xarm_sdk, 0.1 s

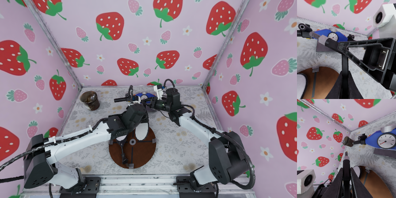R 381 -36 251, 43 86 -26, 35 -43 -83, 18. L 324 -37 228, 75 -36 -56, -14 -91 40, 13. Camera -51 -57 802, 63 0 -77, -1 -100 0
right.set_servo_cartesian([380.6, -36.4, 250.9, -107.2, -29.1, -18.2])
right.set_gripper_position(161)
left.set_servo_cartesian([323.6, -36.6, 228.1, 144.3, -46.7, 19.0])
left.set_gripper_position(117)

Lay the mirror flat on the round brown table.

right.set_servo_cartesian([380.7, -36.2, 250.4, -107.3, -28.8, -18.1])
right.set_gripper_position(0)
left.set_servo_cartesian([325.5, -34.7, 232.3, 142.9, -47.0, 21.0])
left.set_gripper_position(0)
